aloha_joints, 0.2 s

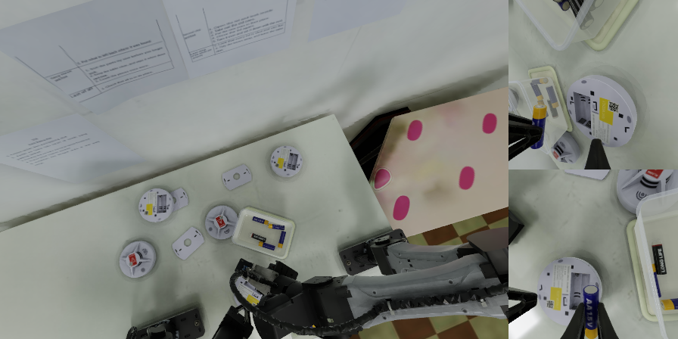R joints 87 83 50 -30 13 43, 55 23 99, 24 43 -87, 68 -72 -17, 13. L joints -107 60 31 -38 -25 39, 4 82 82, 30 -45 -84, -53 65 -54, 0. Camera 155 -6 746, 26 -8 -96, -34 -94 -1
[-1.866, 1.050, 0.533, -0.667, -0.433, 0.689, 0.00, 1.522, 1.452, 0.879, -0.523, 0.226, 0.752, 0.14]

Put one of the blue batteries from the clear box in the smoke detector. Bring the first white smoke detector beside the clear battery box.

[-1.933, 1.056, 0.491, -0.594, -0.579, 0.635, 0.00, 1.548, 1.502, 0.872, -0.373, 0.206, 0.775, 0.00]
